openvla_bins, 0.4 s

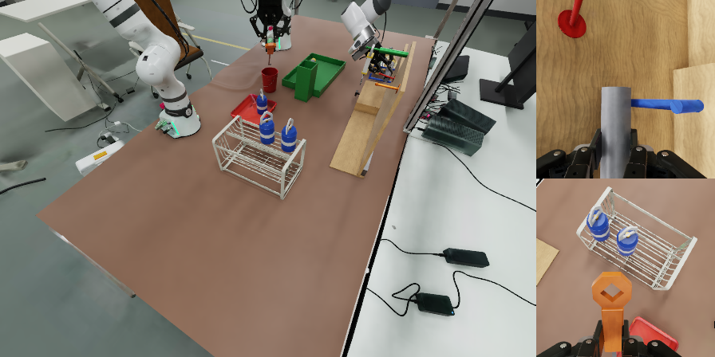R 7 -455 764, 1 78 62, -100 3 -2, 22. L 583 -519 1078, 62 78 14, -52 27 81, 31. Camera 757, -1 -59 -80

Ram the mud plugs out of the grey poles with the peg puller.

128 128 128 128 128 128 1 127 126 128 128 129 128 127
